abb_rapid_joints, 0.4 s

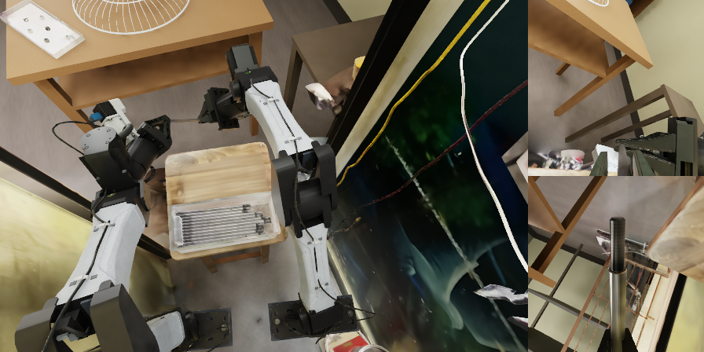R joints 14 134 121 -53 -43 91, 493 89 134, 14 73 -67, -89 -21 -41, 7. L joints 13 85 46 20 29 -39, 442 168 203, 92 -29 -28, 0 -70 72, 19. Camera 62 -5 732, 40 -8 -91, -9 -99 4
T_ROB_R: MoveAbsJ [13.8,133.6,121.1,-52.8,-42.6,90.9], vmax, fine, tool0;
T_ROB_R: g_MoveTo 7.3;
T_ROB_L: MoveAbsJ [13.0,84.9,46.2,20.1,29.1,-39.1], vmax, fine, tool0;
T_ROB_L: g_MoveTo 19.0;

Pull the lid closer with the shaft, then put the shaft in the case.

T_ROB_R: g_MoveTo 0.0;
T_ROB_L: MoveAbsJ [13.0,85.1,46.2,20.1,29.0,-39.2], vmax, fine, tool0;
T_ROB_L: g_MoveTo 15.9;
